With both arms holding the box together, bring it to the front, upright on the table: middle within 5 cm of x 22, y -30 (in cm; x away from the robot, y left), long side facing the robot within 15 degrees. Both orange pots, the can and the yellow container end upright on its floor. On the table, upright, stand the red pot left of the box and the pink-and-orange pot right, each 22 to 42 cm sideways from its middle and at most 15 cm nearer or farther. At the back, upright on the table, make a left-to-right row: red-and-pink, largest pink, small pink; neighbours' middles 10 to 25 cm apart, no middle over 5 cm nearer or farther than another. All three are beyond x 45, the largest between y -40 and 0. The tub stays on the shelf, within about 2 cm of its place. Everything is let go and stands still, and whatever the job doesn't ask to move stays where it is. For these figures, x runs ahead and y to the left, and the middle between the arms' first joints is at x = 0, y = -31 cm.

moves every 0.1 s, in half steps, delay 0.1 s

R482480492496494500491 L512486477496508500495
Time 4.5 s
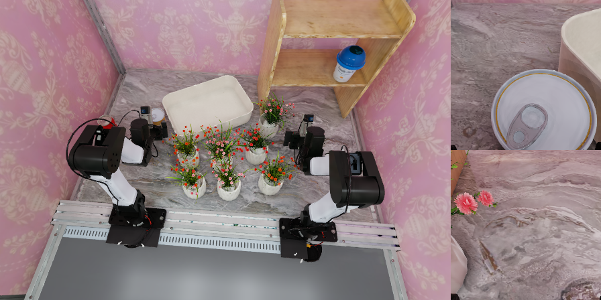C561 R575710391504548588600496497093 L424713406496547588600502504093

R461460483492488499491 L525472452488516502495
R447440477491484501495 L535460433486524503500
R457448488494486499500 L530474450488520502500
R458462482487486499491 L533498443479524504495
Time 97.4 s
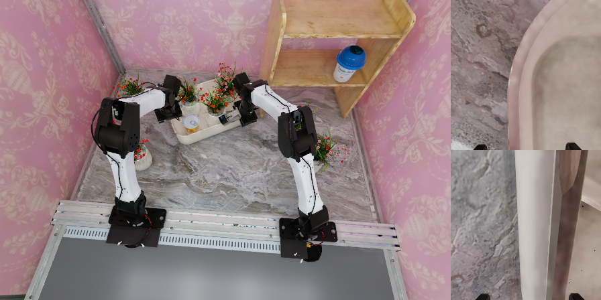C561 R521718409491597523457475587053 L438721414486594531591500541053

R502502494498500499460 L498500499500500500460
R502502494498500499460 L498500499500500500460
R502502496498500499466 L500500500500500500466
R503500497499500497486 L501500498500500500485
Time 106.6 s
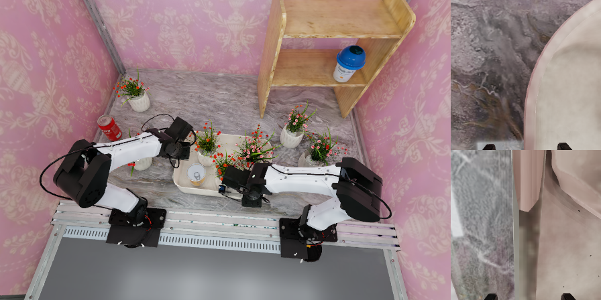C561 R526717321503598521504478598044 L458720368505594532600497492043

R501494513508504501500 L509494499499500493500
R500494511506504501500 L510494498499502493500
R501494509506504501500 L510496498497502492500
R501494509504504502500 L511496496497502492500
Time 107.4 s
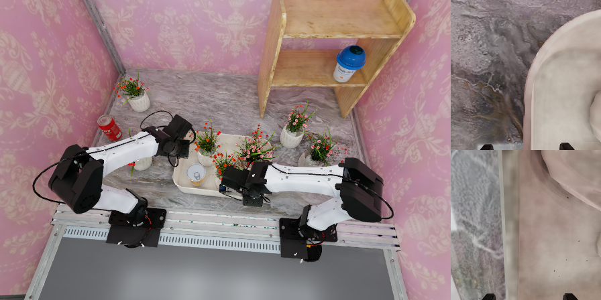C561 R527711321506597525503475597045 L459711368507593536600496492045

R535350524510526517500 L531388444489514500500
R558368538510534517500 L541406439488520503500
R561402546511540520500 L552432444489528504500
R549426543511540524500 L555452452491534505500
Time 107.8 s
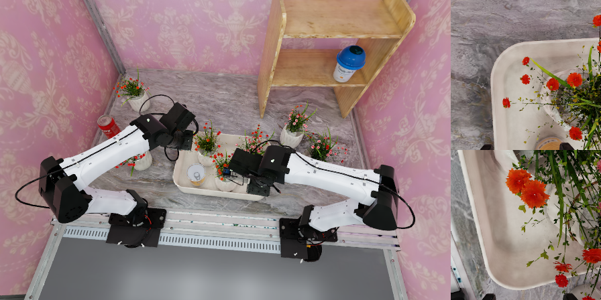C561 R530689326501595530516470594045 L468688364514590541598493482045

R529450528509530524500 L540482463489528504500
R520458530512532527505 L545494467494534504505
R517462536516536533505 L554498466497540501505
R520466544519544537505 L570500465501550498506
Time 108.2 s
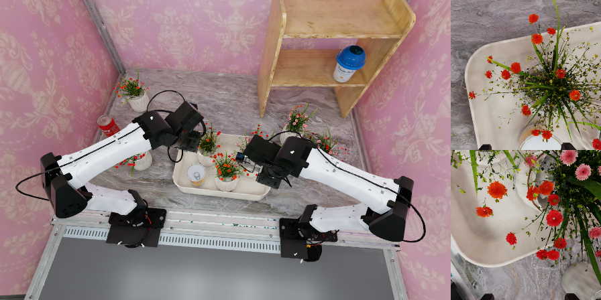C561 R537684330501594534534468588049 L475683359518590539595495468048

R520472545520546539500 L578500470504552495500
R514474549524546541500 L585500474504556491506
R511476550526546542500 L591504471504558491500
R509474554528546540500 L594506469504558491505
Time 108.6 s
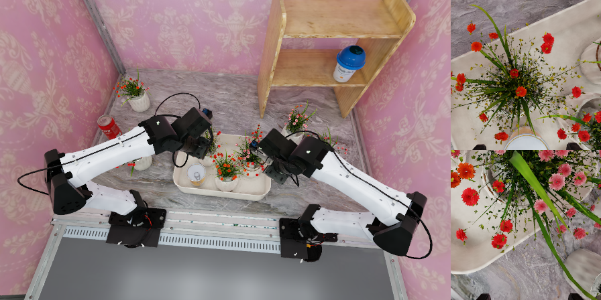C561 R543684335499591540556467576052 L485682355527588539585498447055

R509470556530546541500 L596510465504560491500
R510468559533546540506 L596510463502560490505
R512466559535546541506 L596510463503560488500
R513464562537548540506 L600510460503560488506
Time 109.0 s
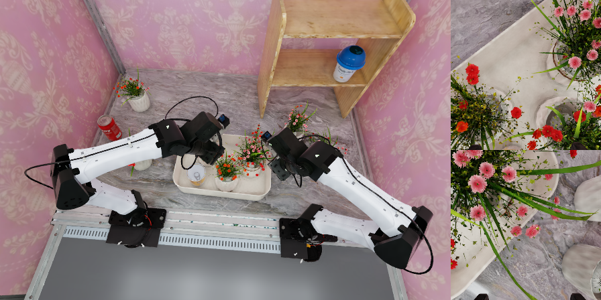C561 R548685341499587549575468558056 L497682352538585536569500427061

R514462565539548541500 L602508459506562487500
R515462565542548540500 L576504465500548489500
R517460566544546540500 L550500476498532490500
R518458569546546539506 L529494482495520491500
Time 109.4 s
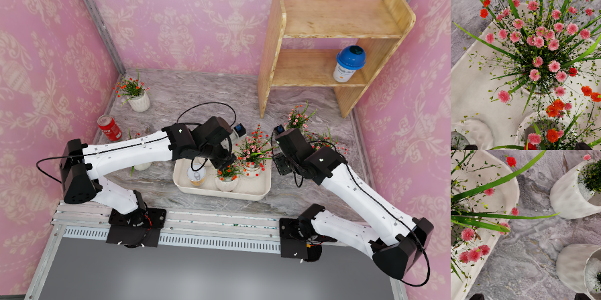C561 R553686347503581559589471535060 L508684348546583530551502414066

R521458572546546539506 L524494484495516491500
R525462578547546538500 L522496483492514492500
R528462577547544538500 L520496483492514492500
R517458566543534532500 L518498484492512492500
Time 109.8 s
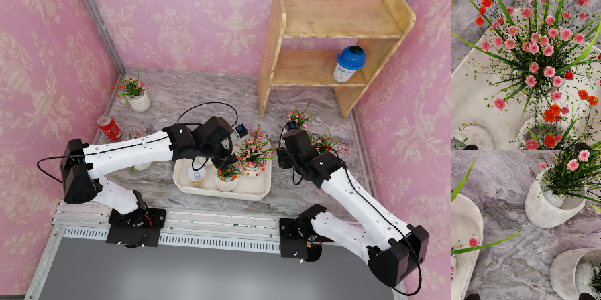C561 R558688355510573567597477510066 L509684348548583530549503413066

R511458561540526528500 L518498484492512492500
R508458558535520526500 L518498484492512492500
R509466554531518524500 L518500484492512494500
R507466549530514522500 L516500483492512494500
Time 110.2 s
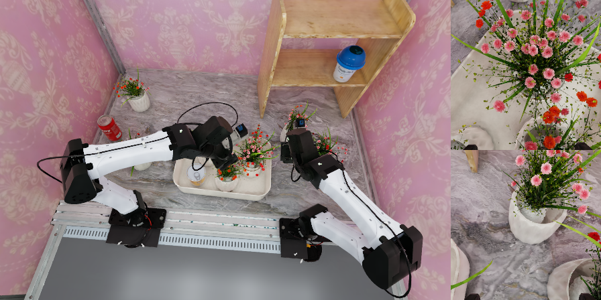C561 R562690361516568572598483495066 L509683348548582530549503413066

R499466543528508521500 L516500483492512494500
R495462541526506520500 L516500483492512494500
R493462541524506519500 L516500483492512494500
R494464539524504519500 L516500483492512494500
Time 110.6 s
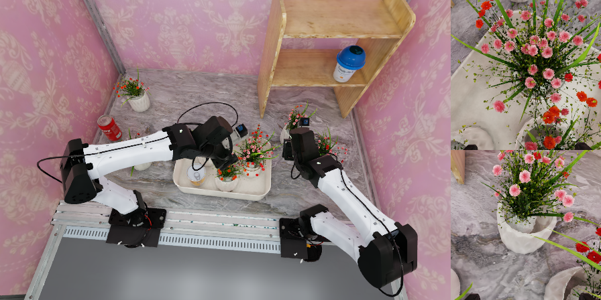C561 R565691364518565574598486488066 L509683348548582530548503413066

R495468537524504519500 L515500485492510494500
R493466532523504518500 L512500488493508495500
R487462529522502516500 L508500492494504498500
R486458527522500516500 L506500496
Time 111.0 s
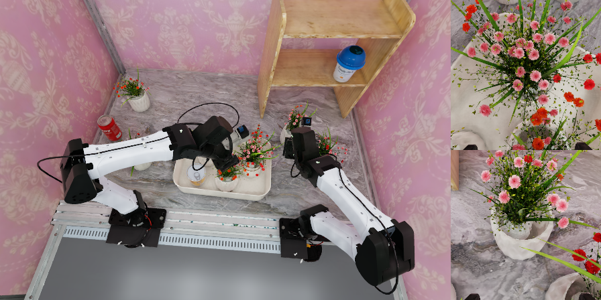C561 R567692366520564574598488484066 L511683346551582526545500411066

R487458525520498515500 L503502497
R488458523520498513500
R486460522520498513500
R486460522519498512500
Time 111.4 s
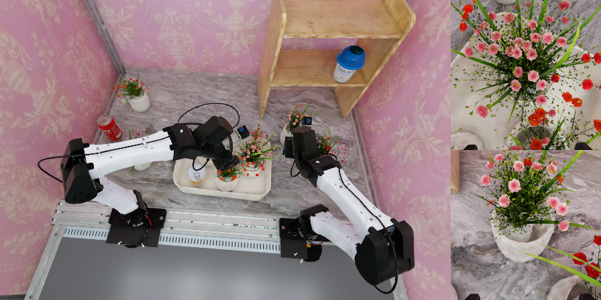C561 R566692366519564575598489484066 L511684346551582525545500411066

R486460522519498512500
R486458522519498512500
R486458522519498512500
R486458522519498512500
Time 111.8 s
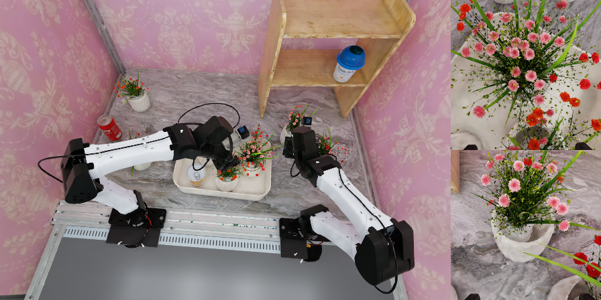C561 R566692366519564575598489484066 L511684345551582524544499410066

R486458522519498512500
R486458522519498512500
R487460520517498512500
R491464516515500511500
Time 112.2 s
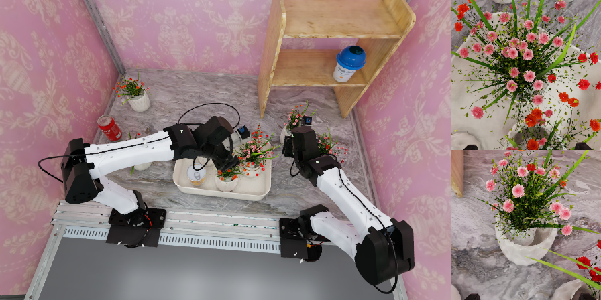C561 R566691367518562576598491484066 L511684345552582524544499410066

R495470511512500507500
R496474509508500506500
R497478507507500503500
R497480507507500503500
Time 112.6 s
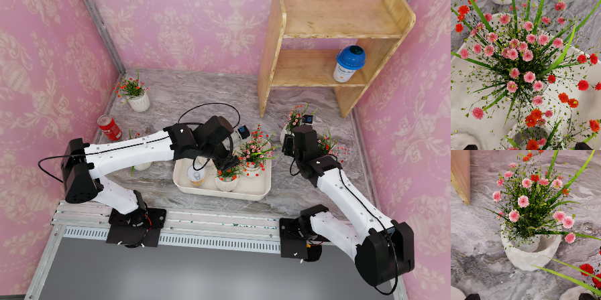C561 R565690368516561578599494484066 L511683345552582524544499410066

R499480508507500503500
R499480508507500503500
R498480506506500502500
R498482506506500502500
R498482506506500502500
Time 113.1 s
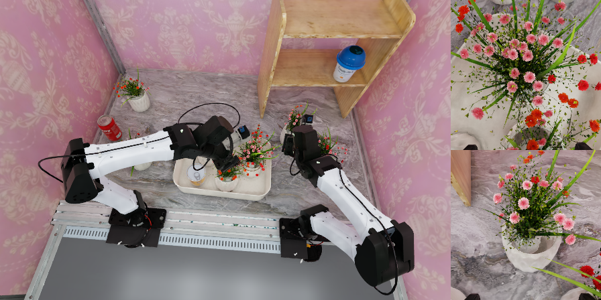C561 R565690369516560578599495484066 L511683345552582524544499410066

R498482506506500502500
R498482506506500502500
R505494533506502502500 L518518510
R512506559506502502500 L536538518
R516518579 L553552525
R511526585 L562554529
R505520585506496501500 L564544529505500493500
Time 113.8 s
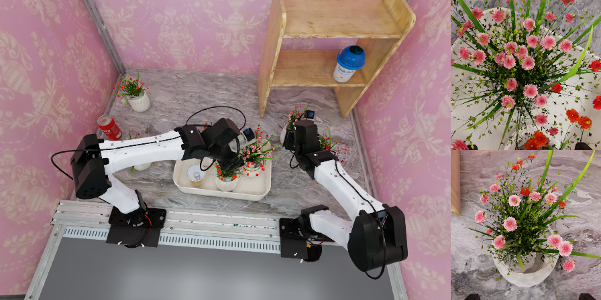C561 R568694376518562577598495480066 L516691347549584523544499410066

R504506582513496501500 L561534530506500492500
R499496563513494501500 L548516525507500490500
R500498550511496500500 L543510523505500489500
R501500544509496499500 L538508518504500491500
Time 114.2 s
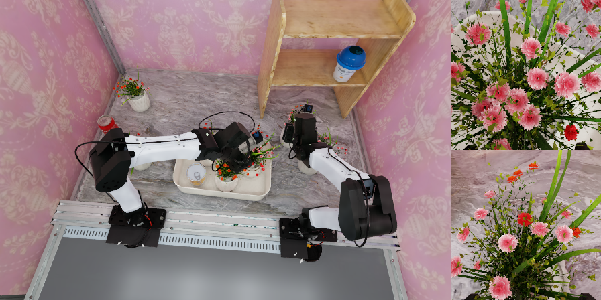C561 R570698386518561577598497480066 L523699350549584523544499410066

R502506542505496498500 L536510518505502493500
R504510537 L530514515
R503506529 L525512513
R502504527 L522508509
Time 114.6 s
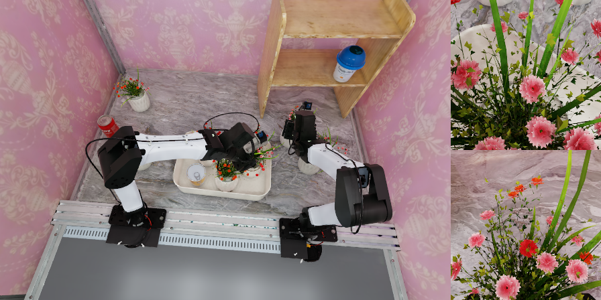C561 R570700391517560578598497480066 L527702352550583523544499410066

R501504522 L520506509
R501506522 L519506511
R504506521 L519508511
R503506519 L517508507
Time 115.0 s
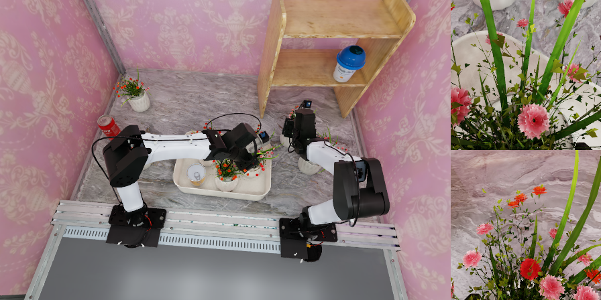C561 R570701394517559579598498481066 L529703353551583524544499410066

R501504513 L511506505
R500502511 L509500504
R499502508 L507498505
R499502506 L505500504
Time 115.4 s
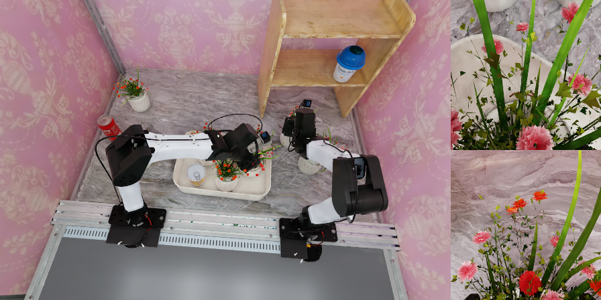C561 R571701395517559579598498481066 L531704354551583524544499410066

R500504504 L505500504
R500504504 L506502502
R500504504 L504502502
R500504504 L504502502
R500504504 L504502502
R500504504 L504502502
R500502504 L504502502
L504502502
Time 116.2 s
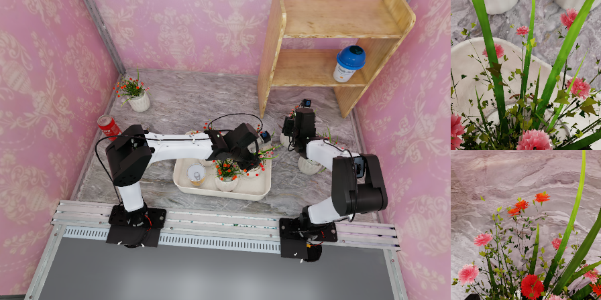C561 R571702396517559579598497481066 L531704354551582524544499410066

hold
hold
hold
hold
R500502500500500500460 L498502499500500500460
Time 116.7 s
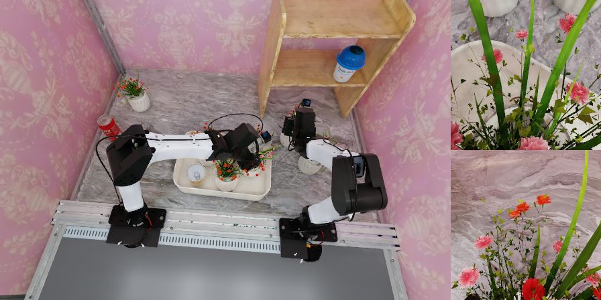C561 R571701396517559579598497482066 L532704354552582524543499410066

R500502500500500500460 L498502499500500500460
R500500500500502500460 L498502499500500500460
R501502498500502500473 L498504499497500501473
R503502497500502500482 L496504498497500501482
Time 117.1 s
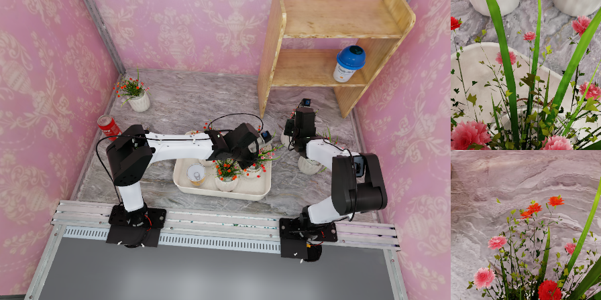C561 R571701396516559579598497482019 L532704355552582525544499410019

R503502497500502500482 L497504497497500501482
R503502497500502500482 L498504495497500501482
R503466497 L495458496
R502430494 L493410497
R502394494 L492364499
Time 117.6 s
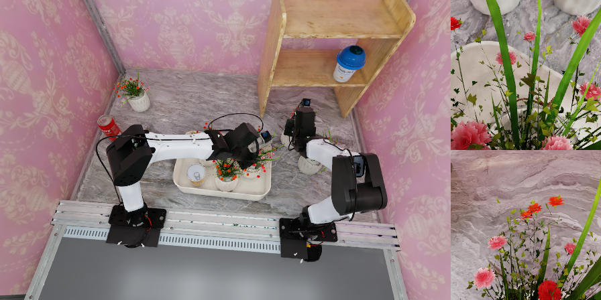C561 R571701396516560578598496482019 L531703354551583524543499410019

R503362497506502501490 L495328502502500494490
R502386501509502499490 L492360499504500491490
R493396495506500501490 L480360496503500493490
R486406487500498500490 L469358496
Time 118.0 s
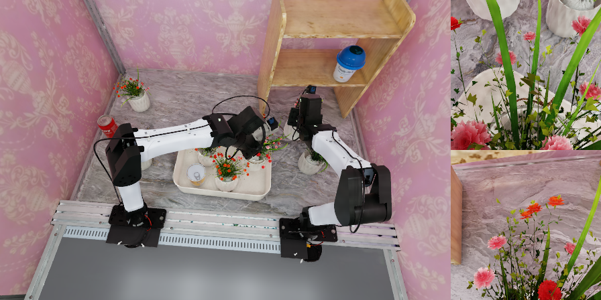C561 R571685397516559579598497482019 L533685355551583524543499410019

R467414486500492500490 L460358511502494496490
R447412491506488501490 L452370530503488493490
R433424489508484501490 L437408540501484498490
R429444487506484501490 L421442547497480501490
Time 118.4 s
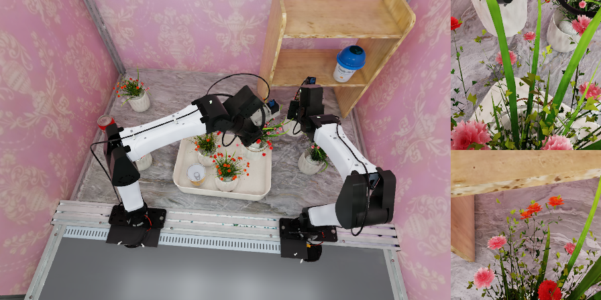C561 R566677397513561578599496487019 L530667358551582526546499411019

R432454491509486499490 L419454552500478500490
R431460492511486500490 L419460557502476494490
R453462497511492500490 L438454539504482491490
R454460502513492501490 L439450537507482490490
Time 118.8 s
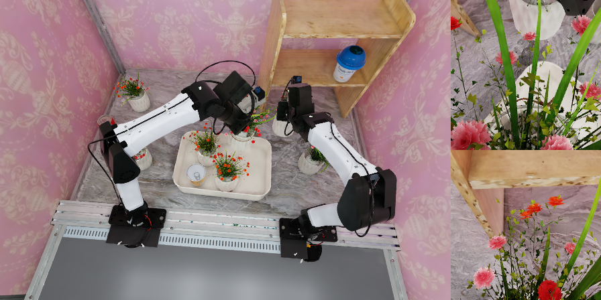C561 R554675394504563578600495498019 L519667368544585529556499417019

R447460506513492501490 L435452540507482490490
R432462506512490503490 L426456551507478490490
R446466505512492503490 L437460540507480490490
R449466507512494503490 L440460539508480492490
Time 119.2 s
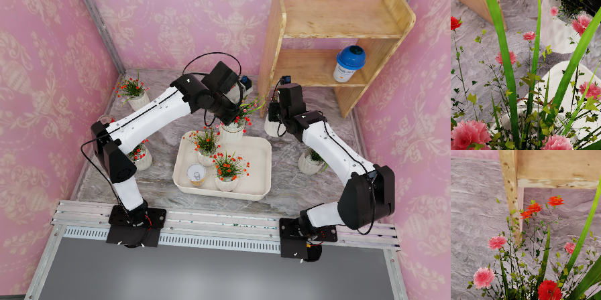C561 R545675394498563578600495506019 L510666377541585533564499423019

R448464510512494503490 L440460539508480491490
R434462513512490503490 L429460550510476491490
R445460511513492506490 L439458541510480491490
R448460515513492506490 L438456543510480491490
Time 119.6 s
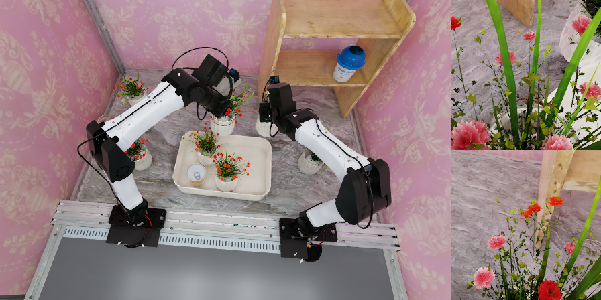C561 R536675394493563577599494513019 L501666384537586536572498430019

R446460520513492506490 L440454544510480491490
R430460526513488506490 L430454552510476491490
R441460520513490506490 L442454543512480492490
R443460526513488506490 L444454544512480492490
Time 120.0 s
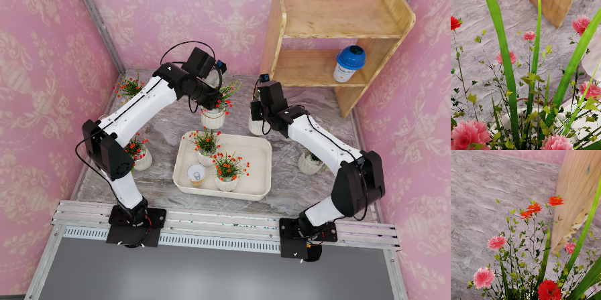C561 R528675396489564576598494519019 L492667393533586540579498439019

R442456534514488508490 L445452548512480492490
R430454542514484508490 L435452559512476492490
R438458532514486508490 L447456551512480492490
R437458534514484508490 L449466552511480494490
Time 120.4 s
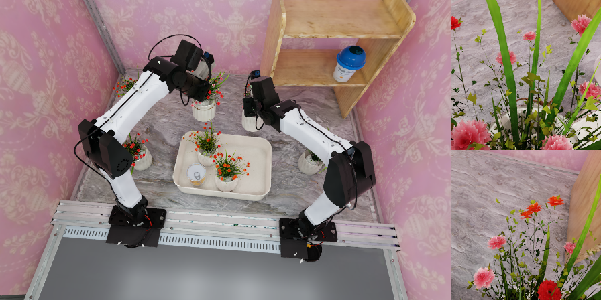C561 R521676400485564576597494524019 L483664400529585544585498447019

R438456539512484507490 L449474552509480495490
R431454549515482506490 L440470564509478495490
R443456536513484506490 L446468555511480496490
R443462532511484505490 L447466553511482496490
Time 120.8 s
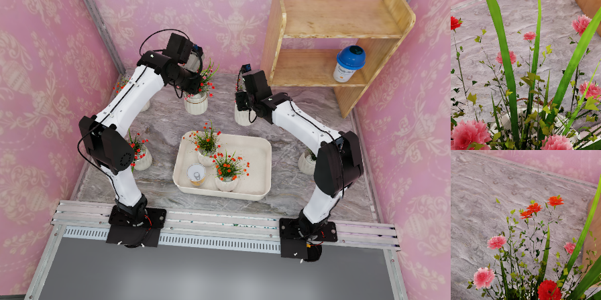C561 R514675407480563575595495530019 L474665409524585547590499456019

R439460537510484507490 L447466551511482496490
R431460544510482507490 L440464564511480496490
R444464530510484507490 L447466551511482496490
R445468526509484504490 L446470549508482497490
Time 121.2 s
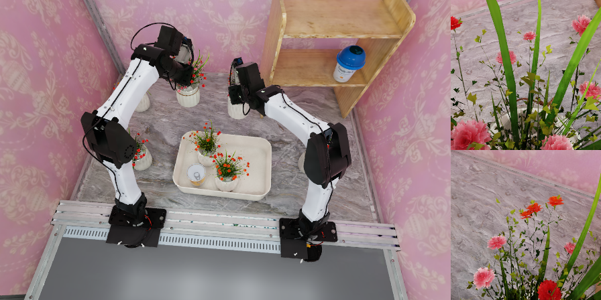C561 R508674413475562574593495535019 L467665417521584549593499463019

R442468529507484503490 L445470548508482497490
R431462540508482506490 L437468560510480498490
R442464528508484506490 L445470548510484498490
R441470525507484505490 L447486543507484499490
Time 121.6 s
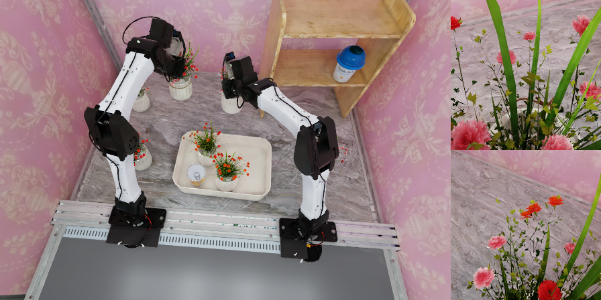C561 R500674420470561573591496542019 L457665427516584552596499473019

R437474530506482502490 L450500541507486499490
R431472540507482503490 L448506545507484499490
R436492533507482503490 L457524538510488498490
R443512521504484502490 L474538530514492497490
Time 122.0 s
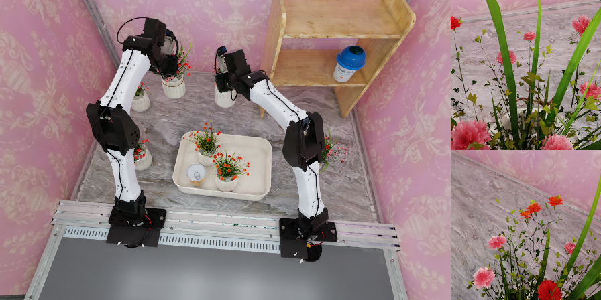C561 R493674427465561572588495547019 L449670432512586550598499480019

R451516512504486502490 L491538520514496497490
R460524507505488504490 L497528512519496497490
R470524500507492505490 L498502519527496494490
R474516500510494507490 L498488521531498494490
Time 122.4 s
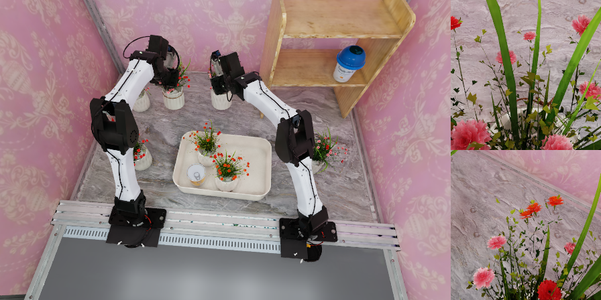C561 R489683430463564568586495551019 L447689432510589544598499481019

R476522501512496507490 L498490521530498496490
R475522502514496508490 L497488523530498496490
R474518504514496508490 L497486523528496495490
R473496506515496511490 L497468523526496496490
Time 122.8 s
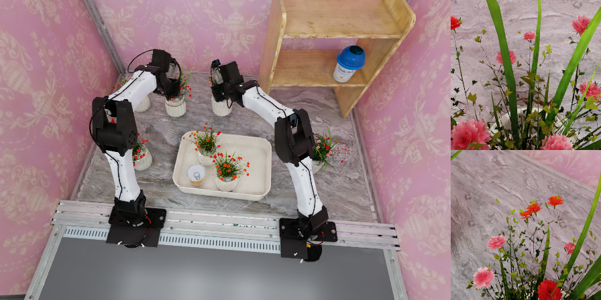C561 R490693429464565567586495551019 L447700431510588546598499481019

R473488508515496511490 L496462524526498496490
R473488506515496511490 L497462523526498496490
R476496505512496507490 L497472518521498496490
R478500501510496507490 L496474514519496497490
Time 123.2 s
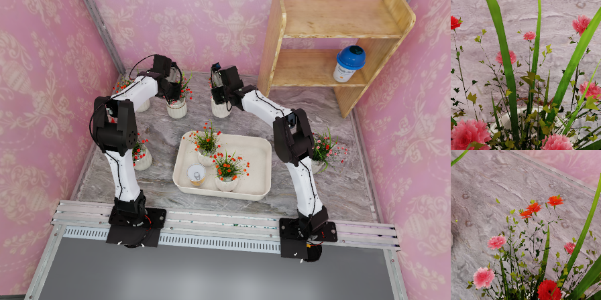C561 R489696430463563568586495551019 L447704433510586549598499481019

R478498501510496507490 L495478511516496498490
R478496499510496507490 L495484507514498497490
R478492501510496507490 L494488504510498498490
R478492501510496507490 L494494499507498499490
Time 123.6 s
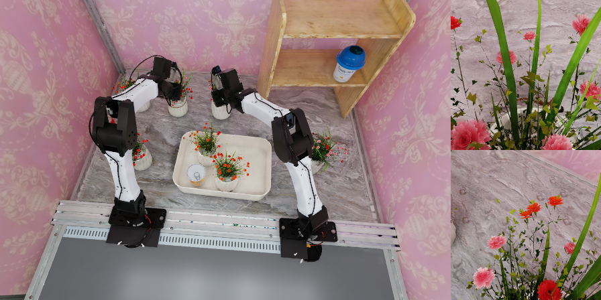C561 R489700430463563568586495551019 L448704435511584554598499481019

R478492501510496507490 L493498497
R478490499508496506490 L492500494
R478486499508496506490 L491500492
R478482499508496506490 L491498492
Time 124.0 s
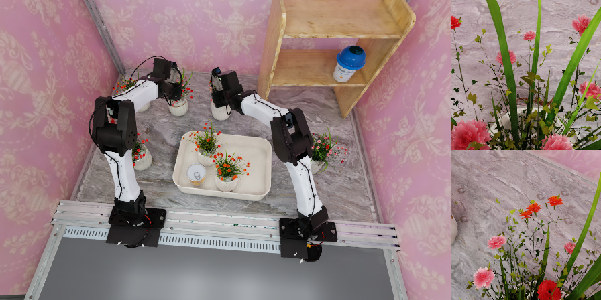C561 R489701430463563568586495551019 L448704436512582556598499481019

R478482499508496506490 L490498489
R478484499508496506490 L490498489
R478482499508496506490 L490498489
R479482498508496506490 L490498489
R479482498508496506490 L490498489
R479482498508496506490 L491498490
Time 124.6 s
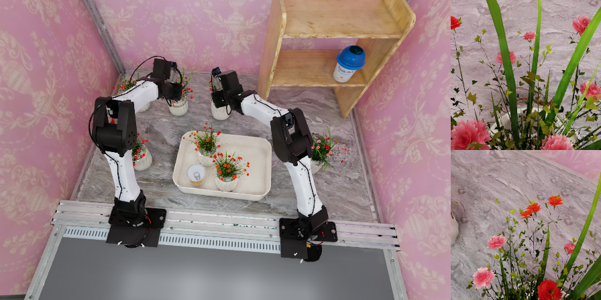C561 R489701430462562569586495551019 L448704436512582556598499481019

R479482498507496505490 L491498490
R479482498507496505490 L493498491
R479482498507496505490 L493498491
R481482498507496505490 L493498491
R479482498507496505490 L493498491
R479482498507496505490 L493498491
R479482498507496505490 L492498492
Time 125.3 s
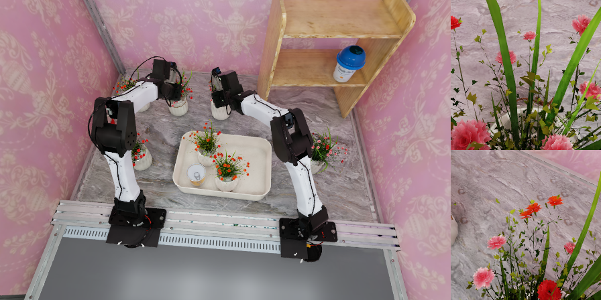C561 R489701430462562569586495551019 L448704436512581557598498481019

R479482498507496505490 L494498493
R481482498507496505490 L495498496
R481482498507496505490 L497498497
R485484500507496505490
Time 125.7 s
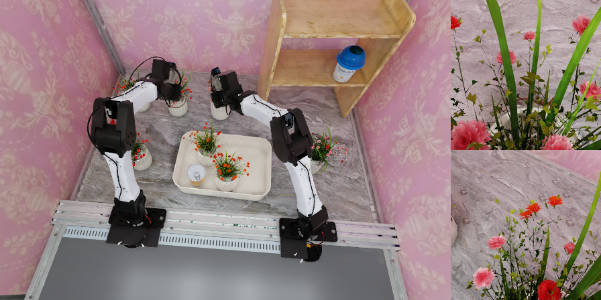C561 R488701430462562569585495552019 L447704435512582556598498481019

R490486502505498504490
R493488501506498502490
R495488502
R495488502
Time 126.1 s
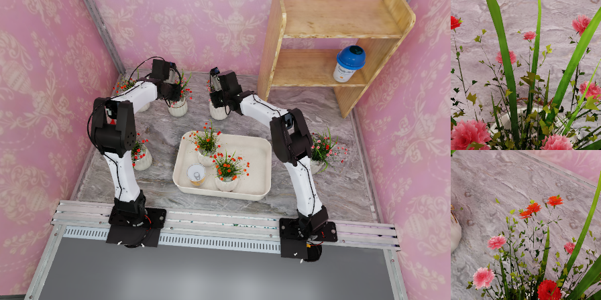C561 R487700430461561569585496553019 L447704435512582556598498481019

R495488502
R495488502
R495488502
R495490502
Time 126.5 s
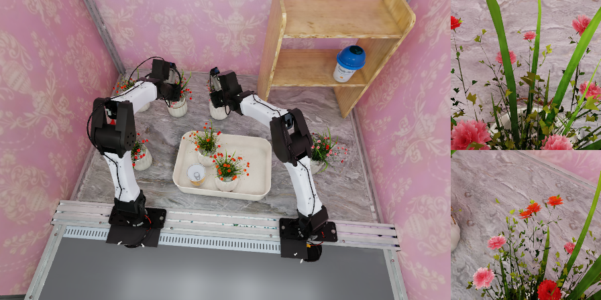C561 R487700430461561569585495553019 L447704435512582556598498481019

R496492500
R496494498
R496496498
R497496497
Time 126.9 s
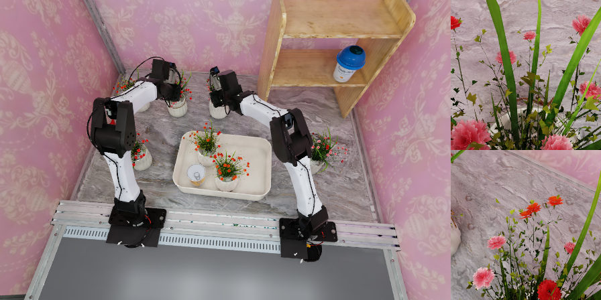C561 R487700430460560570585495553019 L447704435512582555598499481019

R497498497
R499496497502500501540 L499498502500498500539
R499498497500500500540 L499498502500498500539
R500500496500500500530 L501498503500500500529
